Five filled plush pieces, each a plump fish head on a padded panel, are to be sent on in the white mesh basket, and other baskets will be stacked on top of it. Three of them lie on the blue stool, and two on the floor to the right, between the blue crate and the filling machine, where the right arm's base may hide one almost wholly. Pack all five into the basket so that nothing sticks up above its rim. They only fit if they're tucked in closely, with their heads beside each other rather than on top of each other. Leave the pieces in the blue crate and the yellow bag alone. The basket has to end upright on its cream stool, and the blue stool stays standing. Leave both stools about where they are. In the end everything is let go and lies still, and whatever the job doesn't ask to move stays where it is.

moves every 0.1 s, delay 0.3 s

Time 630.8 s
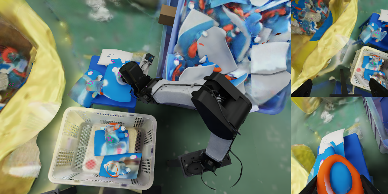C567 R508670350486564575588544479066 L394607281488590543597501526095

R480491473501487491490
R480491471502487490490
R480491473503488491490
R479489469504486491490
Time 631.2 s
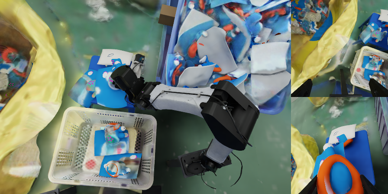C567 R499663341478564574592540493066 L394607281488590543597501526095

R480490469504486491490
R482491470504487491490
R481491467503485491490
R481491465503484491490
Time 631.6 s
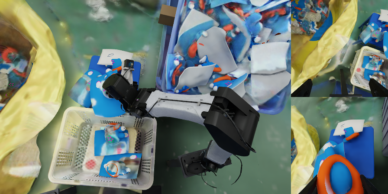C567 R492662331472565570594532508066 L394607281488590543597501526095

R483491467503485492490
R482492465503484492490
R481494463502483492490
R483495466501484493490
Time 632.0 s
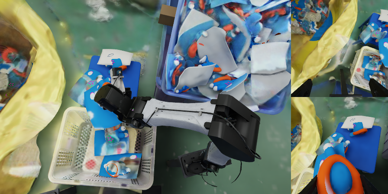C567 R486660320466566567594524524066 L394607281488590543597501526095

R484504465500483491490
R485512464500483489490
R487515468500485489490
R485518466500484489490
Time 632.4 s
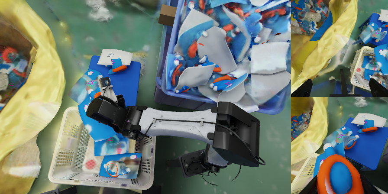C567 R480658309460568561590516541066 L394607281488590543597501526095

R485522469500485490490
R489523475500488491490
R488522479500490493490
R487518483500491495490
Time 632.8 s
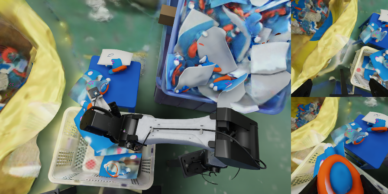C567 R475659299456570555583510555066 L394607281488590543597501526095

R485516485500492497490
R486515486500493498490
R488513489500495499490
R490514492500497500490
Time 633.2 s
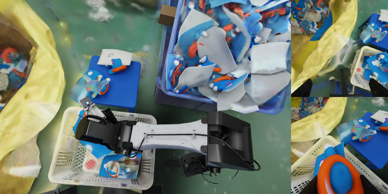C567 R472662293454573551578505563066 L394607281488590543597501526095

R492516495
R494518496500498500490
R495520496
R497522496
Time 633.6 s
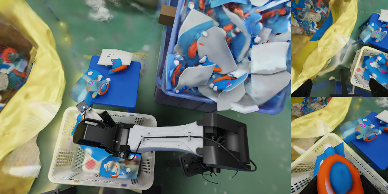C567 R470664291453573549575504566066 L394607281488590543597501526095

R499522495500498497490
R501521495500498497490
R502519495500498497490
R502517496
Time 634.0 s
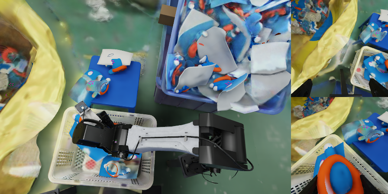C567 R468665291451572549574505567066 L394607281488590543597501526095

R501517496
R501516496
R502515496
R502511497
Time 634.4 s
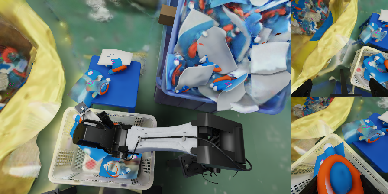C567 R468666291451572549574504567066 L394607281488590543597501526095

R500504499
hold
R499498500
hold
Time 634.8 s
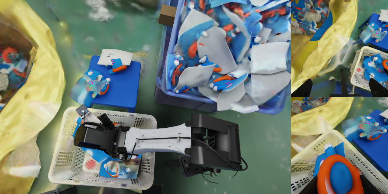C567 R469670290452573548573503568066 L394607281488590543597501526095

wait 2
R495505502500500503490
R491511504501500505490
R490523504501500505490
R493532504501500504490
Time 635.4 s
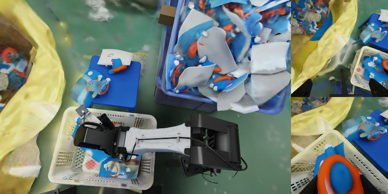C567 R468670290452573548573503568066 L394607281488590543597501526095

R495538504501500503490
R495539503501499504490
R494524503501499504490
R495525503500500504490
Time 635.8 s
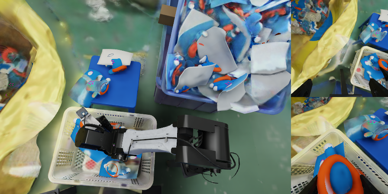C567 R466678290450571549573505568066 L394607281488590543597501526095

R495526503500500503490
R497528502
R499534502
R498533502
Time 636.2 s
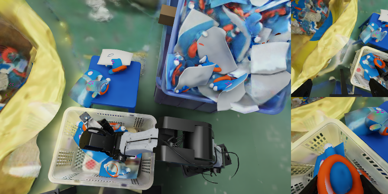C567 R466689290449571548572505569066 L394607281488590543597501526095

R496521503
R495519503
R493515503501501503490
R493512503501501504490
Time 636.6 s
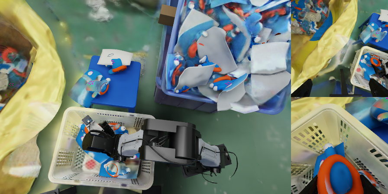C567 R467700290450572548572504569066 L394607281488590543597501526095

R496513503501501502490
R499510504
R499508504500501501490
R500507504
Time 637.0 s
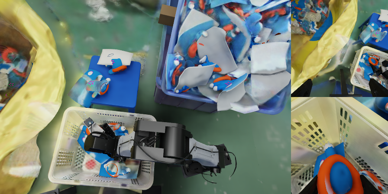C567 R467707290449572548572505569066 L394607281488590543597501526095

R500506504
R500506503
R501508503500501500490
R502509502
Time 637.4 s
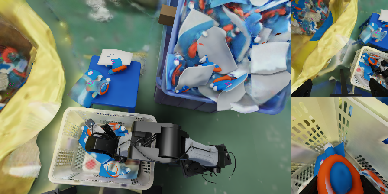C567 R467710290449572548572504569066 L394607281488590543597501526095

R502508502
R500504503
R499501503
R499500503500501500517
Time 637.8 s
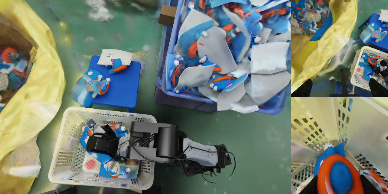C567 R468712289450572548572504569066 L394607281488590543597501526095

R499500503500501500517
R499500503500501500516
R500501502
R501502502
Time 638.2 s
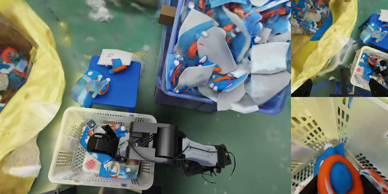C567 R468713289450572548572504569074 L394607281488590543597501526095

R502502502
R502502502
R502501502
R502501502
R501501501
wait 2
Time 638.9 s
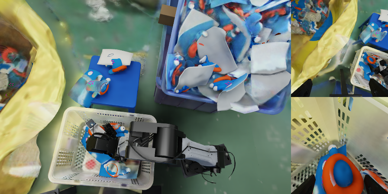C567 R467713290450572548572504569082 L394607281488590543597501526095

hold
R502501500
R507492495500501498500
R513484491
R517477489501502498500
R515467489502503500500
R508458485501502503500
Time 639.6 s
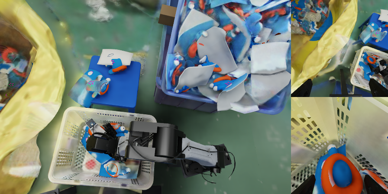C567 R469713290451573548572503569082 L394607281488590543597501526095

R508455483500502505500
R508454482495502507513
R507453482491502509513
R506454495487505513507
